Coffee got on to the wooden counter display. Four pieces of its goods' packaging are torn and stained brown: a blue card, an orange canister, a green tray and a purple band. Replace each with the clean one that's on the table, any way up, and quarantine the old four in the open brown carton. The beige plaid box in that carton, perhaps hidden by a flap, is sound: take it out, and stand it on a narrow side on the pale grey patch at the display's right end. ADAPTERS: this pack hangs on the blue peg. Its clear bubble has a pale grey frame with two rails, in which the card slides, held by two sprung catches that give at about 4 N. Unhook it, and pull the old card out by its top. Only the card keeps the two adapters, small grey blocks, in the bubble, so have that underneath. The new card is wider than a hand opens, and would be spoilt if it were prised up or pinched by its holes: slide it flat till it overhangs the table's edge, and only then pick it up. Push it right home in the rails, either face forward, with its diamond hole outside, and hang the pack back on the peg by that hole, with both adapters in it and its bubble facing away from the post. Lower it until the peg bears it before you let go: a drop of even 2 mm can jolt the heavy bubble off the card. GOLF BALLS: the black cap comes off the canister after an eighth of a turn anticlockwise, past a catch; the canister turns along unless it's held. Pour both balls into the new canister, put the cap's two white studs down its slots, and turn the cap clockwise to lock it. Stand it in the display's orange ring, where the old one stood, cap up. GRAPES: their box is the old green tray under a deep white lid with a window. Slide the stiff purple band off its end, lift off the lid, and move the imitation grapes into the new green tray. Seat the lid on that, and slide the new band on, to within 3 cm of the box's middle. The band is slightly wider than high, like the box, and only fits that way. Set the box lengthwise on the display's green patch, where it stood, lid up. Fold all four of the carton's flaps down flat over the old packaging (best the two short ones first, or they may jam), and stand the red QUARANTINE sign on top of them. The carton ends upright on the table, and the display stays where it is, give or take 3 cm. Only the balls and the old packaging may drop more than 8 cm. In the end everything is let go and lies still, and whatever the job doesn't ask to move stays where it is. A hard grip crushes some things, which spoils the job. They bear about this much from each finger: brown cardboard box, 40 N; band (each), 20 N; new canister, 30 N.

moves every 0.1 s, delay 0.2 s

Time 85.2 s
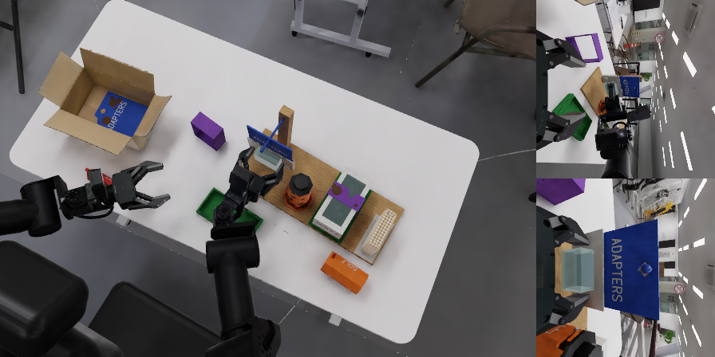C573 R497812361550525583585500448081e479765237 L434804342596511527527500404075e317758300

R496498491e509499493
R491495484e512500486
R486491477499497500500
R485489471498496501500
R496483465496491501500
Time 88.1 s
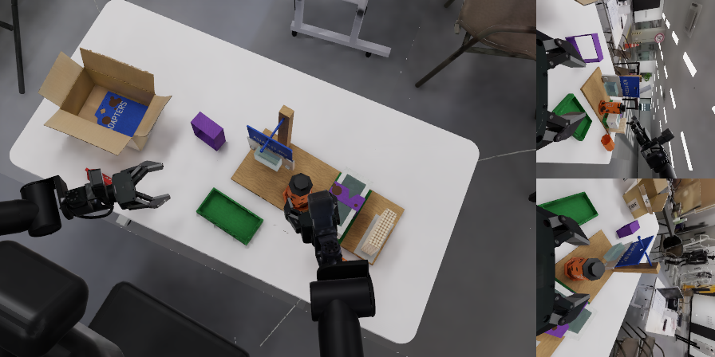C573 R518792328483557580598500521081e520729205 L434804342596511527527500404075e317758300

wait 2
R499507509500494500472
R498512517500490500472
R499510517501493501481
R499507514501496501500
R499507512
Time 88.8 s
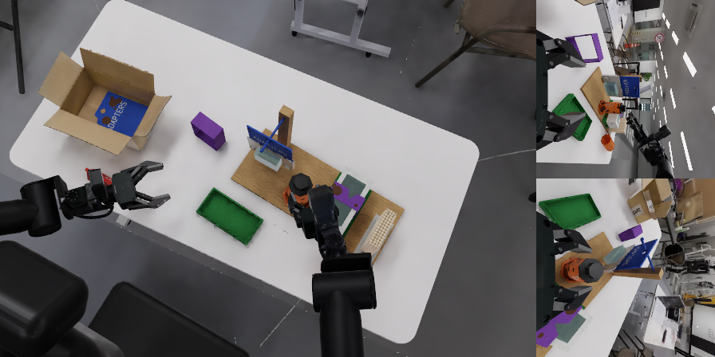C573 R517795332475558578595500530056e519732210 L434804342596511527527500404075e317758300

R497506511500498500500
R498504508
R499503506
R498503506
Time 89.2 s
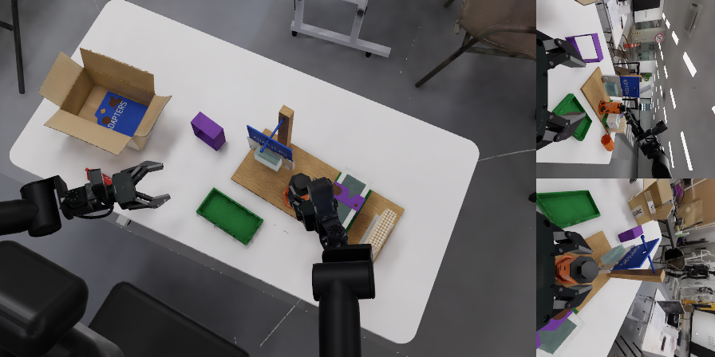C573 R517798336472557577594500534054e517735215 L434804342596511527527500404075e317758300

R497504506
R497503506
R498503506
R499502504
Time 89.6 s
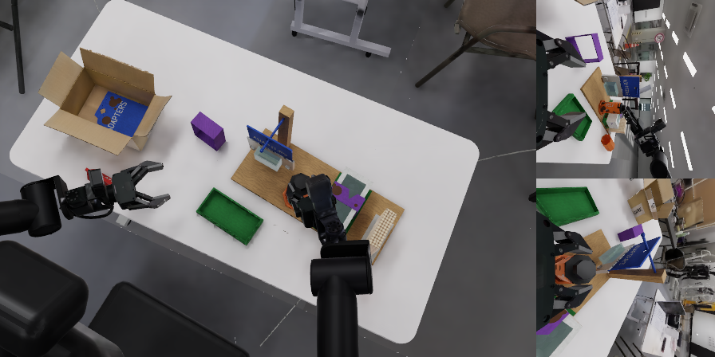C573 R516800339472557577594500534054e516737218 L434804342596511527527500404075e317758300

R499500502
hold
hold
hold
